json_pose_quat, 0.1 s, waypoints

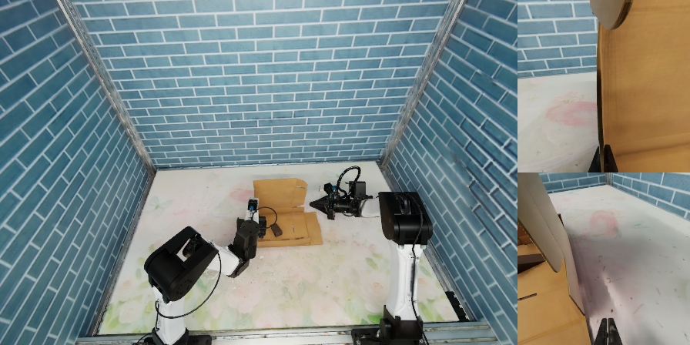R 474 -172 38, 31 91 -28, 94 -33 -5, 0. L 408 68 111, 97 -13 -19, -14 -99 0, 2. Camera -115 43 857, 69 0 -72, -3 -100 -3
{"right": {"position": [0.474, -0.172, 0.038], "rotation": [0.361, -0.662, -0.451, -0.478], "gripper": 0.000}, "left": {"position": [0.408, 0.068, 0.111], "rotation": [0.043, 0.769, -0.053, 0.636], "gripper": 0.002}}

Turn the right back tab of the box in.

{"right": {"position": [0.476, -0.139, 0.048], "rotation": [0.359, -0.647, -0.468, -0.484]}, "left": {"position": [0.408, 0.068, 0.117], "rotation": [0.041, 0.764, -0.052, 0.641], "gripper": 0.000}}
